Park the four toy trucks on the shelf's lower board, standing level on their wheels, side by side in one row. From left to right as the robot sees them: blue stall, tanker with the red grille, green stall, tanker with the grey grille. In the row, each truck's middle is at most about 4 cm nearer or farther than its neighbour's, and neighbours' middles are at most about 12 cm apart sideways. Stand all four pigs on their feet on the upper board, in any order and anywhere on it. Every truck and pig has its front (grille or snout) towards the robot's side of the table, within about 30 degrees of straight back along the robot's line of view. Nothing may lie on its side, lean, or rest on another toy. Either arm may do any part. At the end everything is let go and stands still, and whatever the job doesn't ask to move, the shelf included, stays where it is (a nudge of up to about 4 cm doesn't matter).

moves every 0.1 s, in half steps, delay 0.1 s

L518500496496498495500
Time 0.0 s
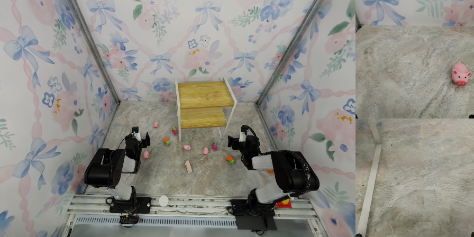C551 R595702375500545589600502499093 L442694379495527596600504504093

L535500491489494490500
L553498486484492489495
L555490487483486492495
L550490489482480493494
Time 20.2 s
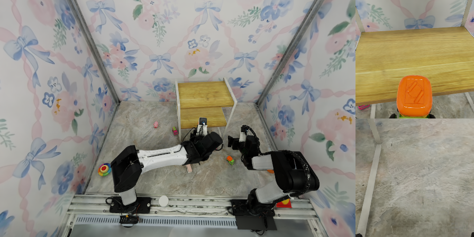C551 R595702375500545589600502499093 L531660363509534593600499490026

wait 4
L499504518
L501506537
L504518559
L508530577500498500500
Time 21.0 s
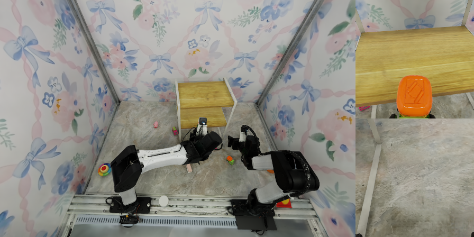C551 R595702375500545589600502499093 L530660364509534593600500490026

L515546579
L523546567
L525524548501504497500
L524514540502504495500
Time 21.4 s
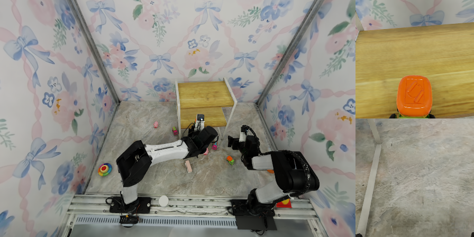C551 R595702375500545589600502499093 L529668375506536593600503493026

L523510538504504494500
L521512539503502492500
L519508533502502495500
L519506529502502495500
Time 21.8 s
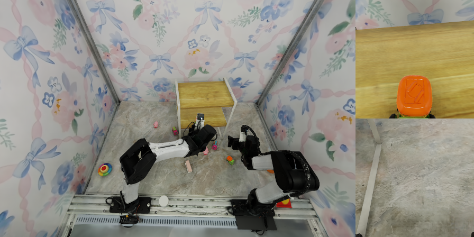C551 R595702375500545589600502499093 L530671378507536593600502492026

L518502527504502494500
L517504530504502494500
L517506530502502495500
L515508528
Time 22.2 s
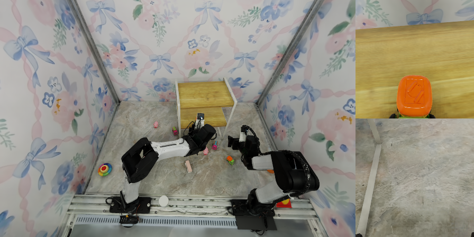C551 R595702375500545589600502499093 L530672380507536593600502492026

L517508528
L516504526
L516500521502500495500
L514496518502500495500
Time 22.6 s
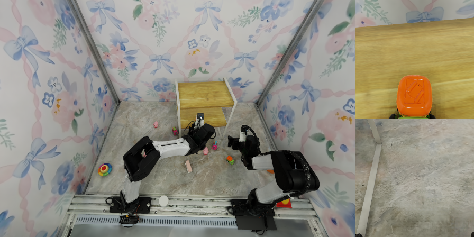C551 R595702375500545589600502499093 L531674382507536593600502491026

L514496518
L514498516
L514498516
L510500513
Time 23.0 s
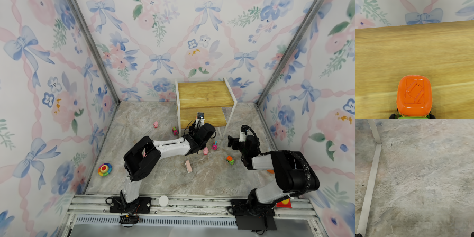C551 R595702375500545589600502499093 L531674383508535593600501491026

L506500508
L503498503
hold
hold
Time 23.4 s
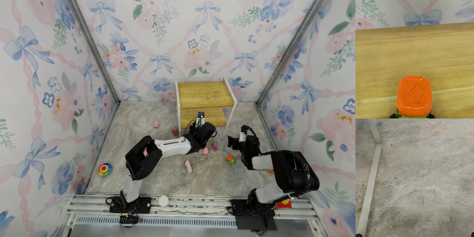C551 R595702375500545589600502499093 L532674384508535593600500491026

hold
hold
hold
L500500500500500500522
L500500500500500500522
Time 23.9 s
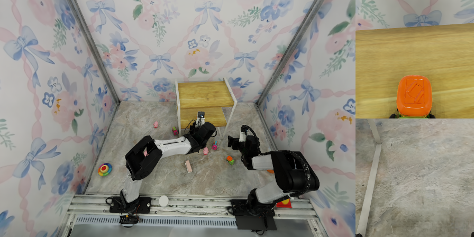C551 R595702375500545589600502499093 L532674384508535593600500491026

L500500500500500500514
hold
hold
hold
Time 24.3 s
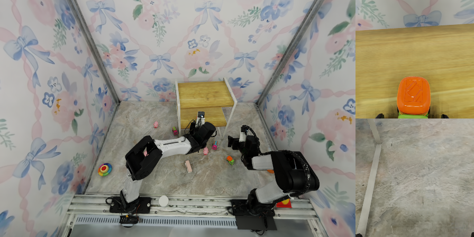C551 R595702375500545589600502499093 L532674384508535593600500491047

L499496487
L498490477
L497480453
L492472432500500500500
L486464412
L472460407
L449474418499494503500
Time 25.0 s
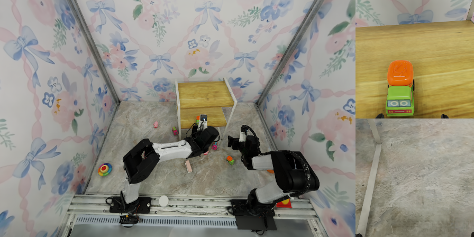C551 R595702375500545589600502499093 L535670375512534593599498488047

L429494428495494504500
L409518452492494508500
L402530471492496508500
L398538492492496508505
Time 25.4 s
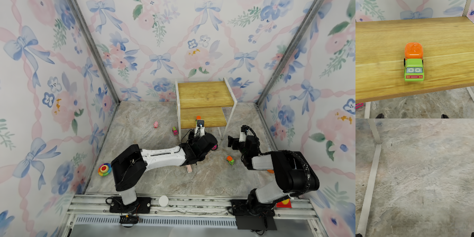C551 R595702375500545589600502499093 L530668365513535593599497487047

L401542504493498505505
L413538510494502501500
L420536507496506500500
L426532506495506498500
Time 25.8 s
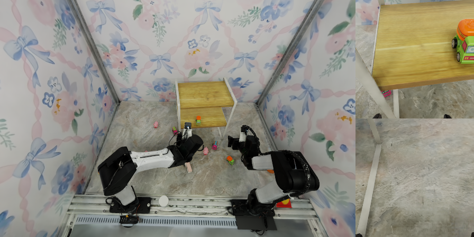C551 R595702375500545589600502499093 L513676366509540591600501490052

L428530505496508500500
L428530505496508500505
L427530504496508500505
L428530510497508499505
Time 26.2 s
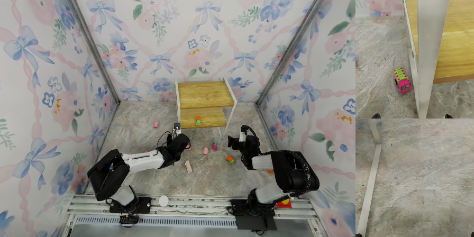C551 R595702375500545589600502499093 L500682369509544589600500490055

L432530515497508499500
L435530522497508499500
L439528525500510500500
L442526528502510499500
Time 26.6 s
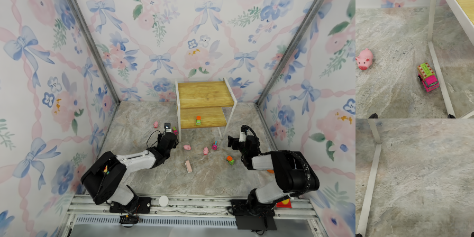C551 R595702375500545589600502499093 L487688373508547588600500491058

L445528529502512499500
L448530531502512499500
L449536533501512502500
L452536534501512502505
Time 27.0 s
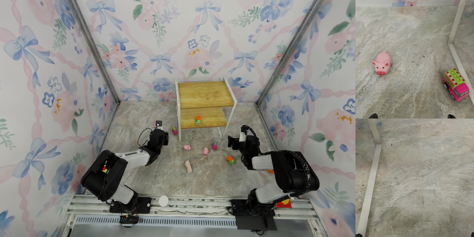C551 R595702375500545589600502499093 L475692380508547588600499491058

L455532533503514501505
L475520518503514501500
L480516515504512500500
L484514514504512500500
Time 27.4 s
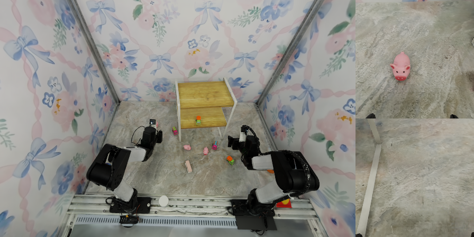C551 R595702375500545589600502499093 L466697386509548587600500490062

L481516513503510501500
L479514511503506501500
L488504512504508500500
L491502510504508498500
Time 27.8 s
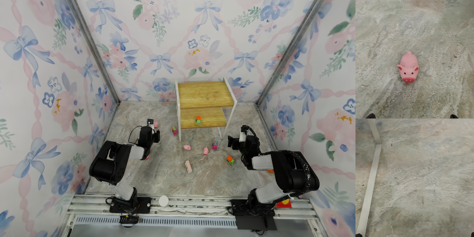C551 R595702375500545589600502499093 L462700388510549587599500488062

L492498512504506498500
L498492510506506499500
L499492512506504499500
L497492512506504499500
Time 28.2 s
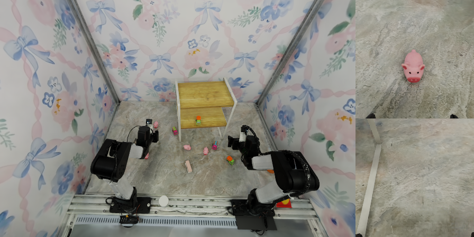C551 R595702375500545589600502499093 L460702389511549586599500487062

L491494515506504499500
L494492511506504499500
L499490507506504499500
L504488505506504499500
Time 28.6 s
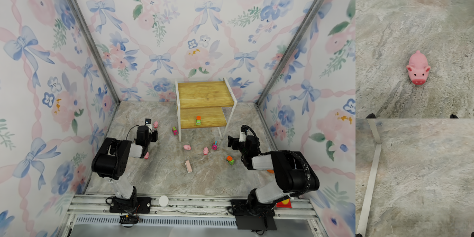C551 R595702375500545589600502499093 L459703391511549586599500487062

L504488505504504500500
L503490503
L501494502
L500494500
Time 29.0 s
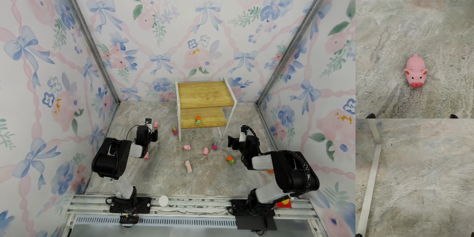C551 R595702375500545589600502499093 L459702391513548587599500485062

L498496501
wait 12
L504502514502498499500
L507506530
L510516548500494500500
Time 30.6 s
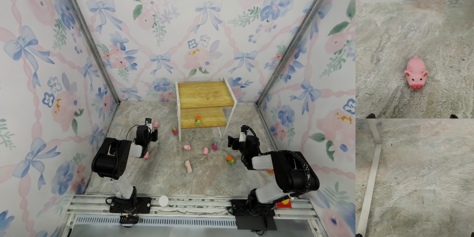C551 R595702375500545589600502499093 L460701393513547587599500485062

L513534555497494499500
L513550549496494500500
L510554544496494500500
L509544526496494500500
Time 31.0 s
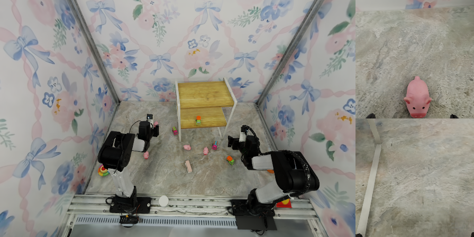C551 R595702375500545589600502499093 L460703402512546588599501487062

L508538523
L508536518
L508540518
L506538508
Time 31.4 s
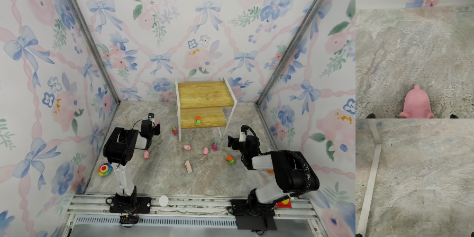C551 R595702375500545589600502499093 L461706406511546588599501488062

L504536505
L504534505
L505536507
L504538505
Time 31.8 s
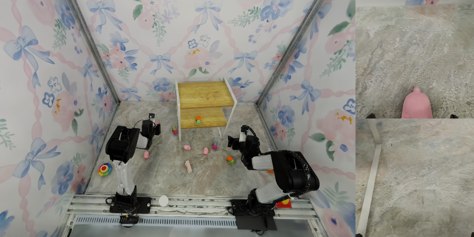C551 R595702375500545589600502499093 L462709408511546588599501488062

L504536505
L504536505
L503532503496498500495
L502530499496498500495
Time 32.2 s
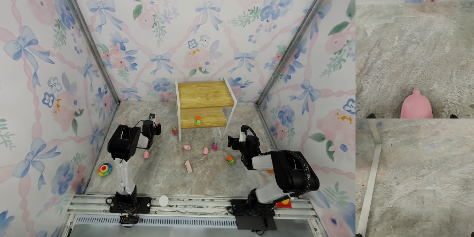C551 R595702375500545589600502499093 L462711409511546588599501488062

L503526497496498500491
L503526497496498500491
L502528495496498500491
L502528495496498500491
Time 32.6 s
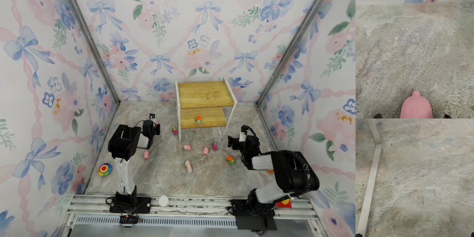C551 R595702375500545589600502499093 L462711410511545589599501488050

L502524495496498500491
L503514497497498499491
L501504497499498498491
L499502498500500500491
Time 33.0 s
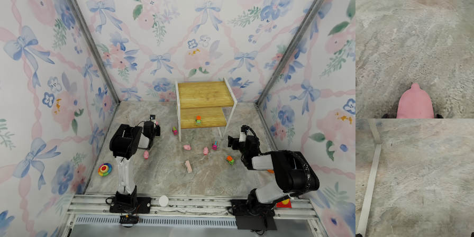C551 R595702375500545589600502499093 L462714409510547588599500489037

L499502498498500501491
L499504498498500501491
L499504498498500501491
L499504498498500501491
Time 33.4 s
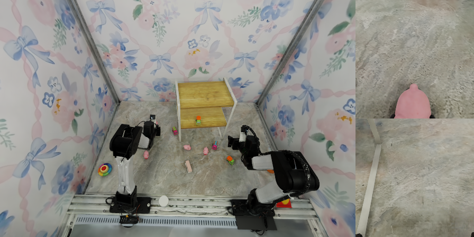C551 R595702375500545589600502499093 L462714409510546588599500489026

L499504498498500501495
L499504498498500501495
L499504498498500501495
L499504498498500501506
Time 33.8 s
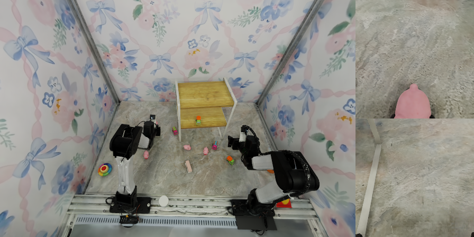C551 R595702375500545589600502499093 L462714409510546588599500489026

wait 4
L499484498
L500466496
L503436488
L506408480
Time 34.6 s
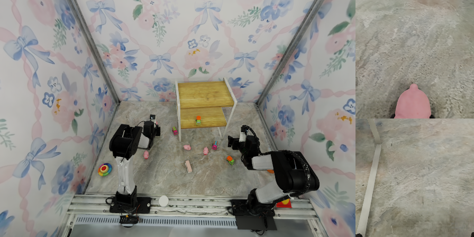C551 R595702375500545589600502499093 L462713409509548587599500489026

L521380463
L530374443
L540388421499498498500
L539404409
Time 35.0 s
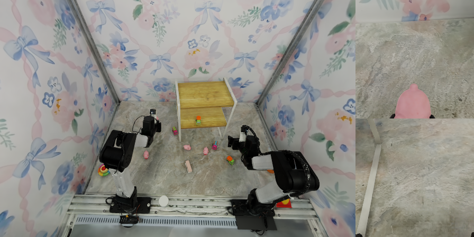C551 R595702375500545589600502499093 L467694405511544589599500488026

L537414405495494498500
L534418404494492501500
L530420404494492501500
L528420405494490501500
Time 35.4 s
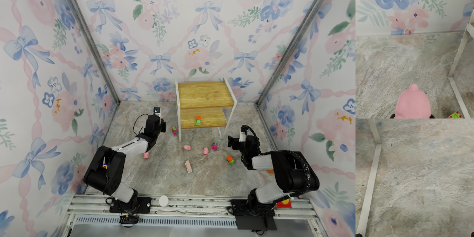C551 R595702375500545589600502499093 L476676392513542590599499486026

L527412412494490501500
L532398418497488499500
L535390426500488500500
L536394427500486500500
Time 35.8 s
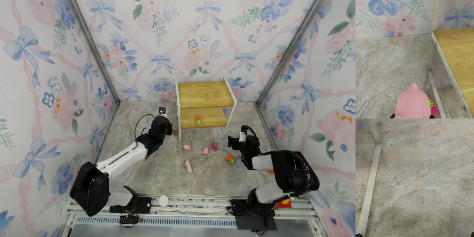C551 R595702375500545589600502499093 L486661378514543589599499485026

L536400434498486501500
L535402436499484503500
L537408449497484503500
L541422460496484506500
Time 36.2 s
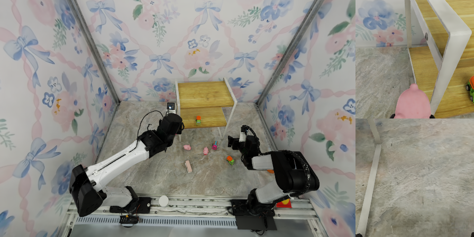C551 R595702375500545589600502499093 L498642368515540591599497486026

L539442474497484508500
L536452482497484508500
L534456492499486507500
L536454497501486506500
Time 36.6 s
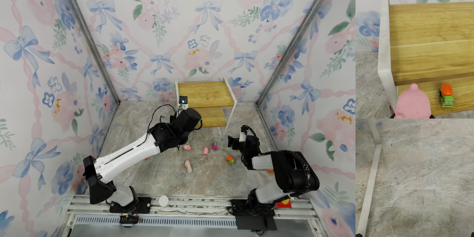C551 R595702375500545589600502499093 L511630364512540591599497488026

L538456503502488505500
L540458506502490505500
L534468507503490507500
L525474507503492507500
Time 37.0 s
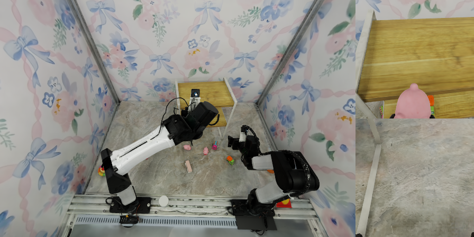C551 R595702375500545589600502499093 L521622366510538592600496491026

L515482504501492508500
L509484505501494506500
L506484504501494506500
L503488501501494506500
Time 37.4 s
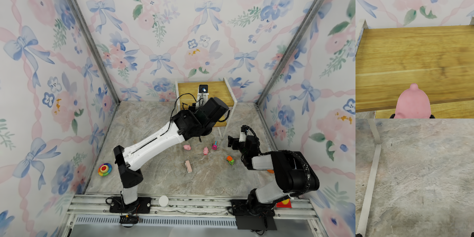C551 R595702375500545589600502499093 L527619367508537593600497493026

L503490501501494506500
L496496500501496506500
L496496500501496506500
L496494502500496504500
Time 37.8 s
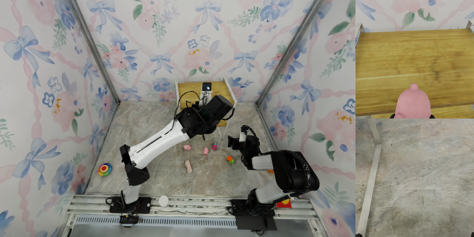C551 R595702375500545589600502499093 L530617368507537593600498493026

L501492502502496504500
L498496501500496504500
L493500499501496506500
L490498498501496506500
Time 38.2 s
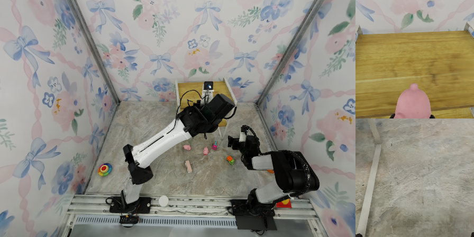C551 R595702375500545589600502499093 L531616369507537593600497493026

L489498496500496504500
L489498496
L489500496
L490500498
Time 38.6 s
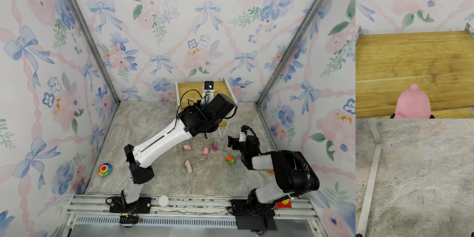C551 R595702375500545589600502499093 L531616369506537593600498494026

L493500499
L496500500
hold
hold
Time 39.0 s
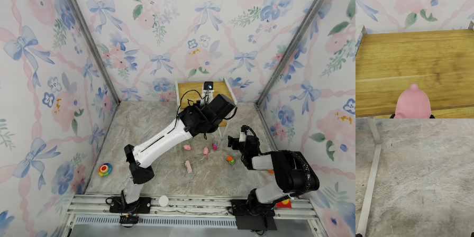C551 R595702375500545589600502499093 L530617369505537593600500495026

hold
L502504519
L502510540
L505518566
L507528586500502500500
L513528569
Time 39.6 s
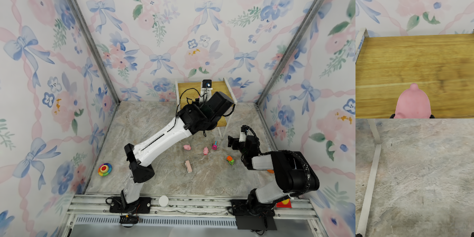C551 R595702375500545589600502499093 L529617374503536593600499497026

L522532565500508500500
L527530560500510500500
L525526552500508500500
L521530552500508500500
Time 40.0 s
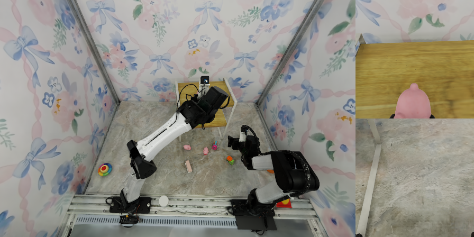C551 R595702375500545589600502499093 L529620383502536593600500498026

L518524547499508498500
L516516541500508496500
L516514532501506497500
L518518525501508497500
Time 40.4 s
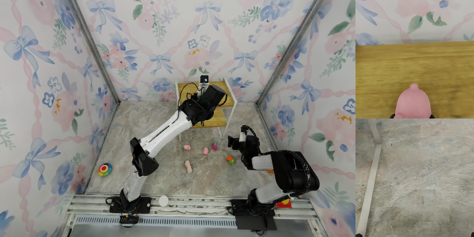C551 R595702375500545589600502499093 L529624389501537593600501498026

L517518519501508497500
L513518519500506496500
L508516518500506496500
L507506516502506495500
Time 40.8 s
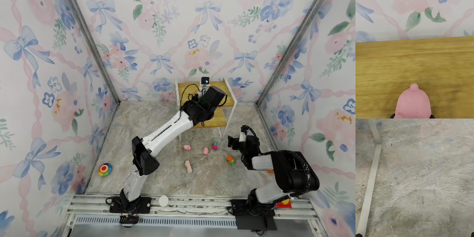C551 R595702375500545589600502499093 L530628391502537593600502497026

L507510516500506496500
L506506515502506495500
L506504513502506495500
L505504511501506497500
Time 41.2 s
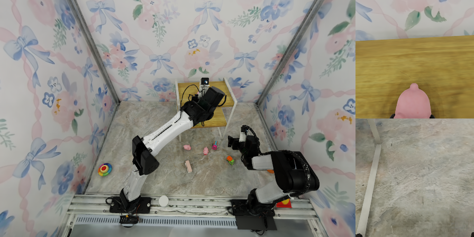C551 R595702375500545589600502499093 L531629392502537593600501497026

L503498507501506497500
L501498506501506497500
L501498506501506497500
L500498504499506498500
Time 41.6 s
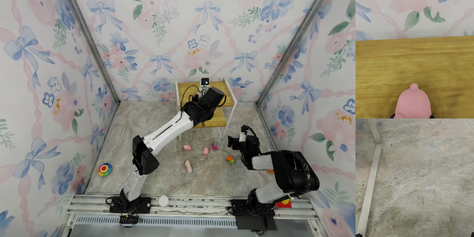C551 R595702375500545589600502499093 L531630393502536593600501497026

hold
hold
hold
hold
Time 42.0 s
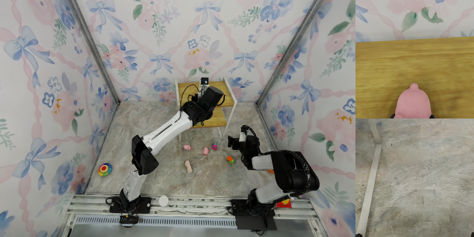C551 R595702375500545589600502499093 L532630394505536593600500495026

hold
hold
hold
L499498498500498500530
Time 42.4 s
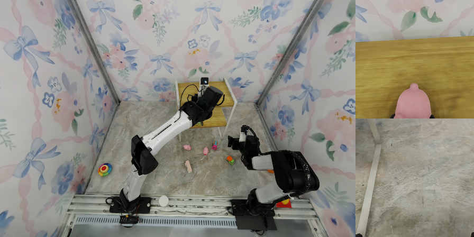C551 R595702375500545589600502499093 L532630394505536593600500495026

L499500498500498500530
L499498498502498499518
L500494500
L500494500
